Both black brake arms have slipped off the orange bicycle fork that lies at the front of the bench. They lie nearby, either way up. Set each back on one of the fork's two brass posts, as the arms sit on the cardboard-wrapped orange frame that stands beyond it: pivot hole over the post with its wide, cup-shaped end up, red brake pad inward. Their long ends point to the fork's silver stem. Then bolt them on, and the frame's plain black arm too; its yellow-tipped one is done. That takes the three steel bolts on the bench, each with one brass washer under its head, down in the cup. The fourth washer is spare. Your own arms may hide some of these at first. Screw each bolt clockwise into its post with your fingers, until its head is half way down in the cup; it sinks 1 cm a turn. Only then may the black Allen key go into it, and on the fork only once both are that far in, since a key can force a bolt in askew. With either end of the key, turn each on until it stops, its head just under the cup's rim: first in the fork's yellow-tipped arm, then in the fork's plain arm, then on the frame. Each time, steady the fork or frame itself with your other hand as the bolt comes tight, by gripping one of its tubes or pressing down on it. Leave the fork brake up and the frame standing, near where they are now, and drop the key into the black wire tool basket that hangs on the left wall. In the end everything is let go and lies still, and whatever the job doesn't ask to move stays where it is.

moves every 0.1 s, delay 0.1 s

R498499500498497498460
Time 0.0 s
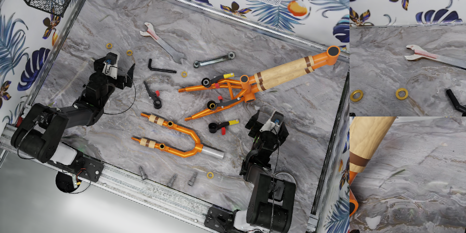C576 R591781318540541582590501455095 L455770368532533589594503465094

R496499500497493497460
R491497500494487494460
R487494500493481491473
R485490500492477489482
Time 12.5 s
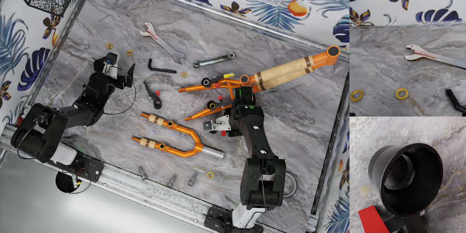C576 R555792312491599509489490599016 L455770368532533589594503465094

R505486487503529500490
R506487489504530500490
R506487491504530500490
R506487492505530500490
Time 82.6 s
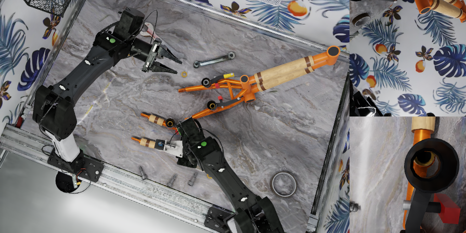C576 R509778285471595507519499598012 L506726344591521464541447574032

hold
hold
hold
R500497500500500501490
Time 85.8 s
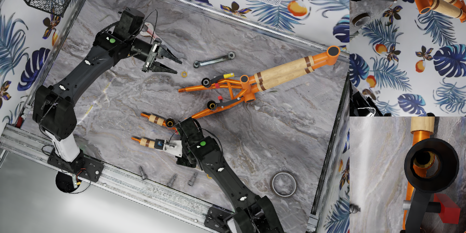C576 R509779285471595507519499598012 L506726344591521464541447574031

hold
R501497500501500501490
R501494501
R501491502503500502490
R501488502504500502490
R501491502503500502490
R501494501502500501490
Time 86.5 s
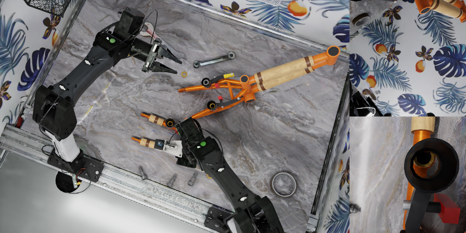C576 R509779285471595507519499598012 L506726344591521464541447574031

R501499501500500500490
R502502500
R502502500
R502501500
hold
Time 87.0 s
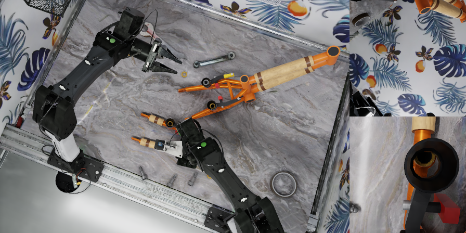C576 R509779285471595507519499598012 L506726344591521464541447574031

R501499502
R501499502
R501499502
R501499502
R501499502
R501499502
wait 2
R500500501499500500490
R500501500
R500502500498500499490
R500503500
R500504500498500499490
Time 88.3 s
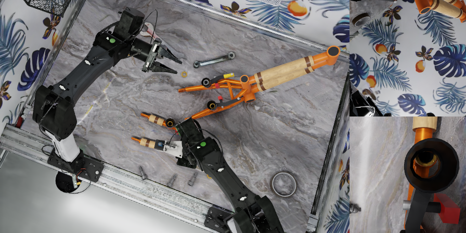C576 R509779285471596506519499598012 L506726344591521464541447574031

R500503500
R500504500498500499490
R500505500
R500507499
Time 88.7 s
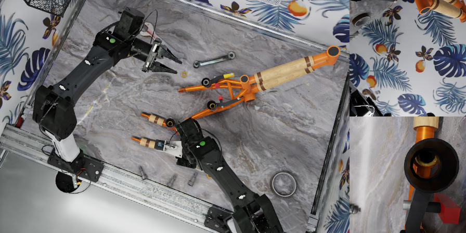C576 R509780285471596506519500598012 L506726344591521464541447574031

R501509499
R501510499
R502512499
R502512499
R502512499
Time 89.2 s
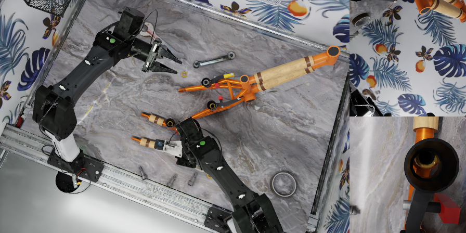C576 R509780285471595505519500598012 L506726344591521464541447574031

R502512499498500498490
R504511496497500497490
R506511495497501496490
R506509495497501496490
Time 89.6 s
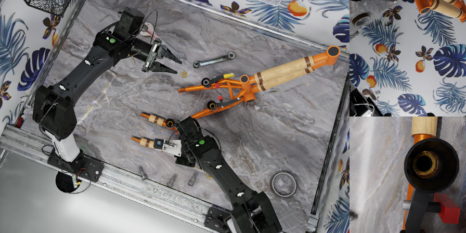C576 R507781286469595505518500598012 L506726344591521464541447574031

R507507496498501496490
R507506496498501496490
R507506496498501496490
R507506496498501496490
R507506496498501496490
R507506496498501496490
R507505496498501496490
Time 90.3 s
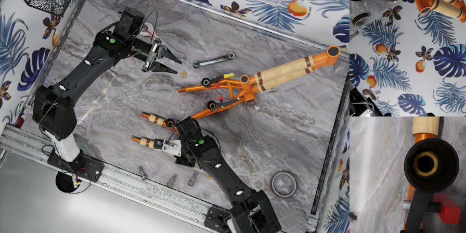C576 R507782286469595505518501598012 L506726344591521464541447574031

R506504496498501497490
R505503497
R505502497
R504502497
R504503497
R504503497
R505502497
R505502497
R504502497
R504502496
R504502496
R504503497499501498515
R504503497499501498515
